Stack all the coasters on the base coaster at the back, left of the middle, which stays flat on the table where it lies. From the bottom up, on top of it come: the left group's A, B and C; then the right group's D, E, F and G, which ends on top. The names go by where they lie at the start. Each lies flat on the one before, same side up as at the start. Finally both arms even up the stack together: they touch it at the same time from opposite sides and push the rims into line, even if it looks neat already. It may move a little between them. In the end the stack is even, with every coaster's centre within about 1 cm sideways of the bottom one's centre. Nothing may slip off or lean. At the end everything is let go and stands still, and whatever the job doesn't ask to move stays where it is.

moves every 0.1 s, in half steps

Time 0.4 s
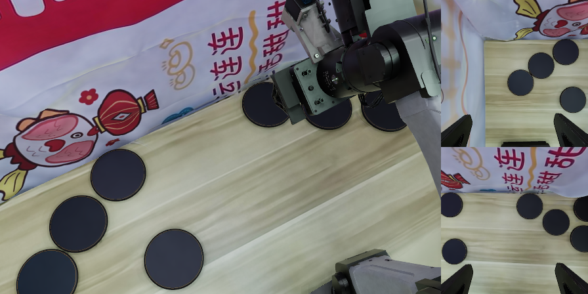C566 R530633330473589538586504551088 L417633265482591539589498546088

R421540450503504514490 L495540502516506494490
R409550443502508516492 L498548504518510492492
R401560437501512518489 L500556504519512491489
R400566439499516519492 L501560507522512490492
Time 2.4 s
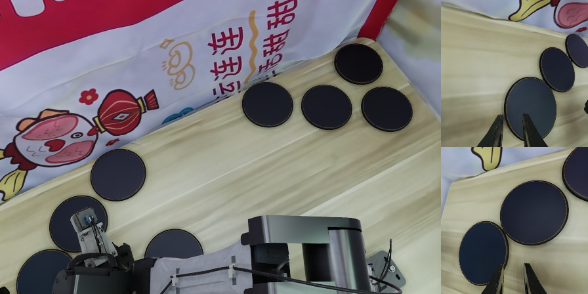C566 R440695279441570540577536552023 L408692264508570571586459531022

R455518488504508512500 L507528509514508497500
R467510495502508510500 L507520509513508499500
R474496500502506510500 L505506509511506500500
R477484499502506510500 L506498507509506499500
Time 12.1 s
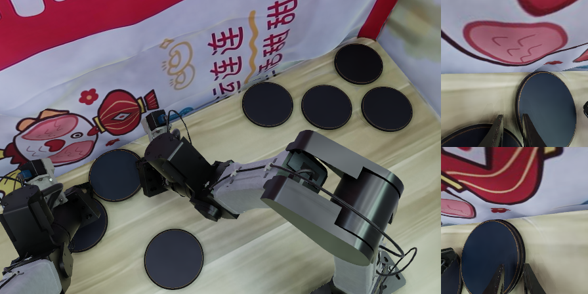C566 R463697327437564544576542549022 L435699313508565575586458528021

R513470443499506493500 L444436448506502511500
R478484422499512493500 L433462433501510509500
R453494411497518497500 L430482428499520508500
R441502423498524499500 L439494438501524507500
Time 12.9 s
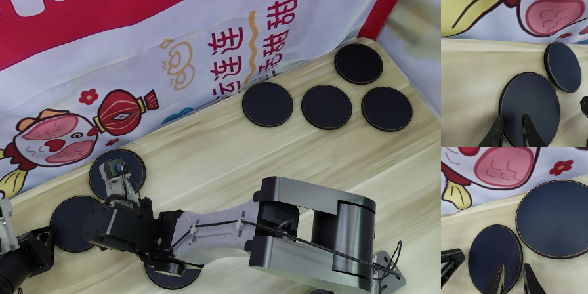C566 R446695303441565547580541543022 L422699292522567571587453518021

R496534498500516496500 L475504507508510512500
R507526505500512496500 L473496513508504512500
R508520506502508496500 L473492513504500510500
R507514505502506496500 L473494508502498510500
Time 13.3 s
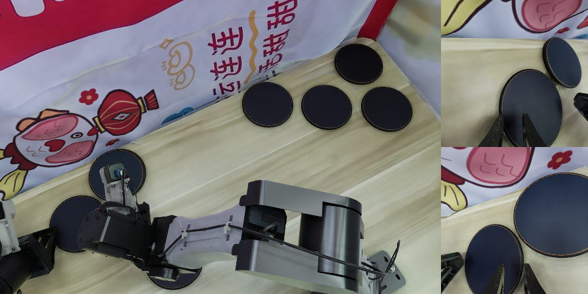C566 R446697303443565550582541540022 L423700293524566571588454513021

R506514502502504496500 L472492510502498510500
R506516502 L473492508502498510500
R506516500 L472492510503498508500
R506512502 L475492509501498507500
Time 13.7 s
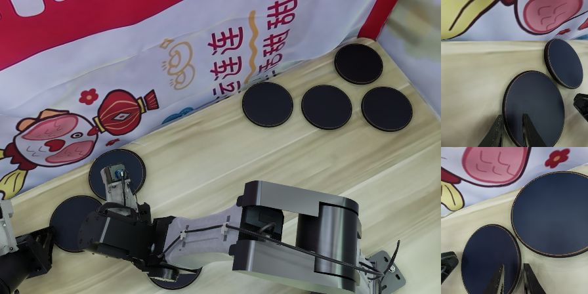C566 R446698303444566551583540539022 L421700293523566572589455512021

R504506502 L482494508501498507500
R502504501 L490498502
L494502500
L494502500
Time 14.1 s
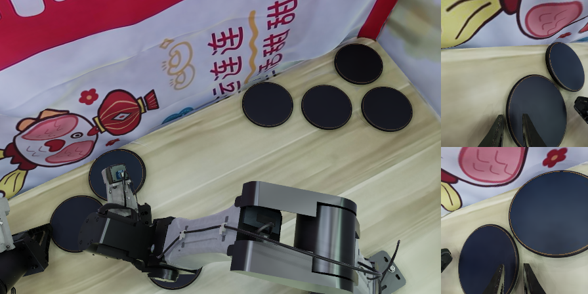C566 R447699303445566551583540539022 L420699294522566572589457512021

L496500500
hold
hold
hold
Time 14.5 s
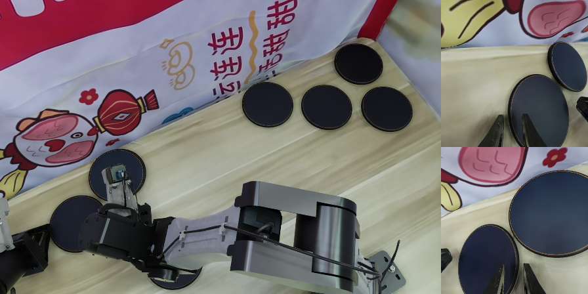C566 R447699303445566551583540539022 L419699294521566572590457513021

hold
R498512499 L499512497499500497500
R496524498499500497500 L500524494
R499528497 L503528493
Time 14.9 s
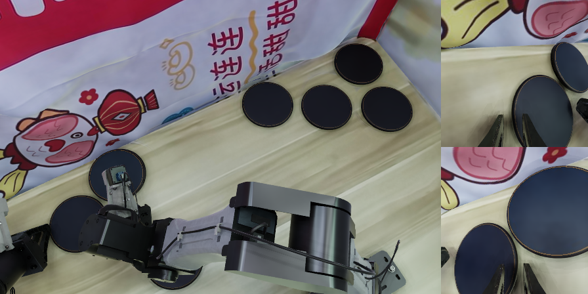C566 R447701303445566551584539539022 L418701294520566572590458513021

R499522497 L509526493
R497520497499498497500 L518530488493500495500
R501530492496498494500 L525538482488500493500
R497532486495496491500 L533528483489500495500
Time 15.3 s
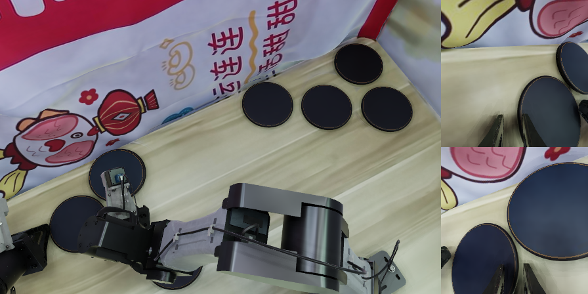C566 R445702303445565552583540538022 L417702294519566572590459514021

R496536479491494490500 L538516488493500497500
R494532474490490492500 L545516486492502492500
R493528471487488495500 L550516484492504488500
R488518467487488499500 L554510486495508485500
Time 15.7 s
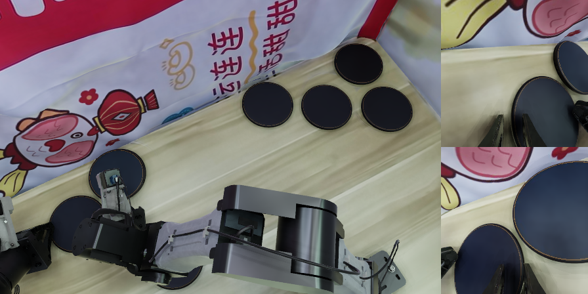C566 R443702302445565552583540539022 L419702295520566572591460512021

R479510463486484503500 L559506488499510482500
R473466471489486511500 L545474501506510485500
R469422481492488518500 L532444518511510489500
R469414485490488518500 L531432519511510489500
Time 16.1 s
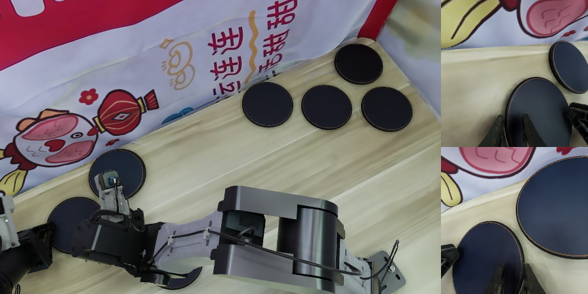C566 R443701301444566550583540540022 L420700296520566572590459512021

R468406493492490518500 L530430526512512492500
R470412500493490517500 L534442523510512491500
R474420506493492517500 L539454521507512488500
R472426504495492517500 L541464517505510487500
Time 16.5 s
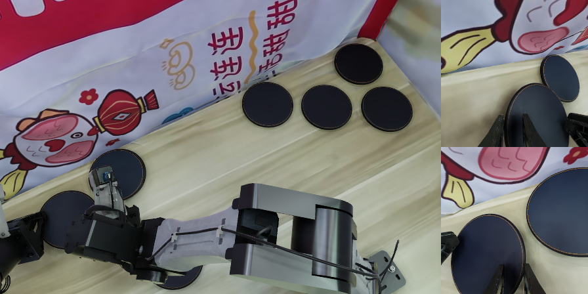C566 R442696301443567548582542540022 L419693299520564574591460510021

R474430506495492517500 L541468515505510487500
R473434502496492516500 L542476509504510486500
R474438500498492516500 L541480506504510486500
R475438498498492516500 L542484504503510488500
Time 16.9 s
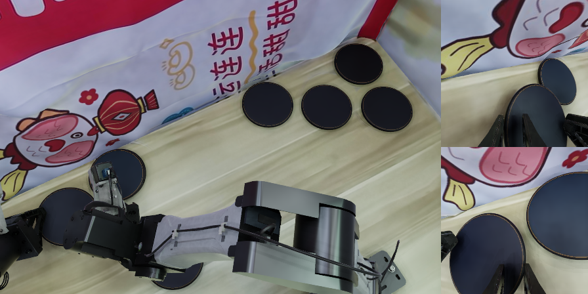C566 R442695301443567548582542540022 L419691300520564574591460510021

R475440498498492516500 L542484504505510489500
R475438498498492516500 L542484504505510489500
R475444498498492514500 L542484504504510486500
R476456496499492513500 L542490502504512486500
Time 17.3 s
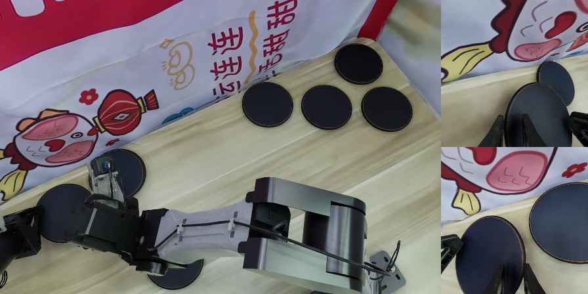C566 R441691303441565547581544539022 L418689300519563575591461510021

R479470493498494510500 L540498502501512487500
R479480487497492507500 L541500500501512487500
R479480487497492507500 L541500500501512487500
R479480487497492507500 L540500502503512488500
R504512495498494499500 L557526487495508481500
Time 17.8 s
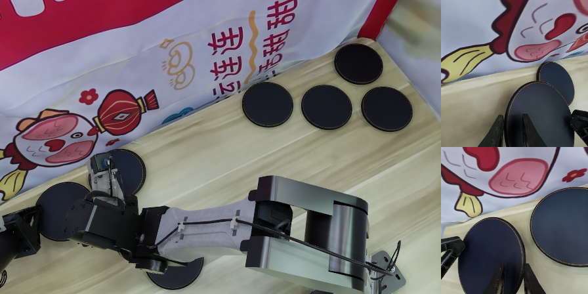C566 R441690304441565548580544540022 L418689300519563575591461510021

R529544503499496491500 L572552472488504476500
R541542515499490491500 L586548486488502476500
R547536522499484493500 L594532504491500479500
R552522532498474495500 L594506535498494484500
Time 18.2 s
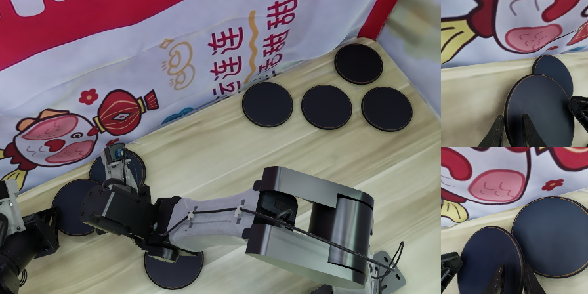C566 R447693311442565549581542540022 L426693302519565574590458514021

R554514536497466497500 L594498546499486487500
R553520529495462496500 L589508546495482485500
R546528515493460497500 L581522545492480484500
R537550494490460494500 L564524540495482487500
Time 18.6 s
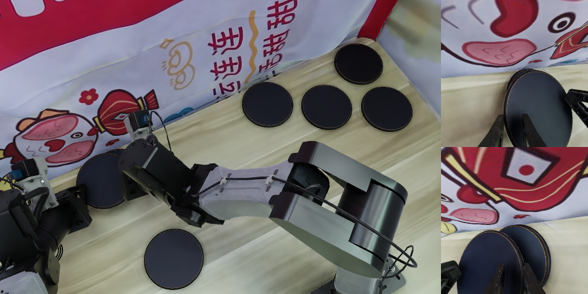C566 R457691325438563547578542546022 L437692311513564576588457520021

R532570481487460490500 L551522539496484490500
R521574465485464489500 L536518528499488491500
R515578454483468489500 L527512524500492494500
R510578446481474488500 L518506518502498494500
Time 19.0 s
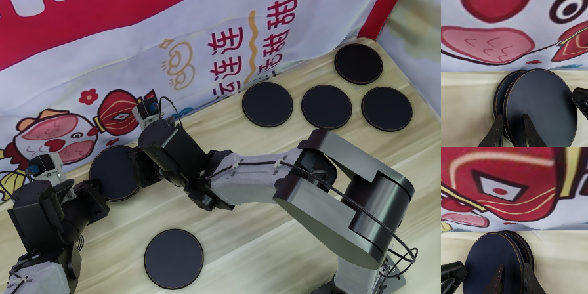C566 R460692329435562543574541553022 L442695314509565575585456528021

R509578441481478488500 L516502513
R509574441480480490500 L515496515504504495500
R510574444480482490500 L517494516506506496500
R510574444481482488500 L518494514506506496500
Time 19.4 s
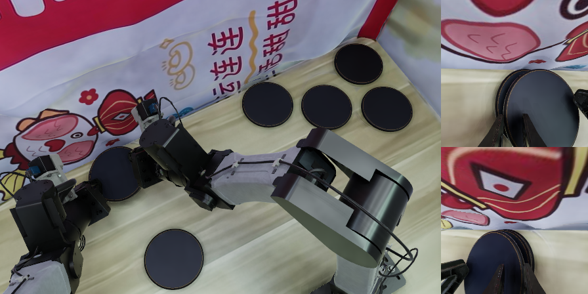C566 R460693329434563541573541554022 L441696314508566575585456530021

R510574444481484488500 L518494514506506496500
R507562447482484490500 L519492512506506496500
R502544453485486494500 L520494510503508497500
R501538457487486495500 L520494508503508497500
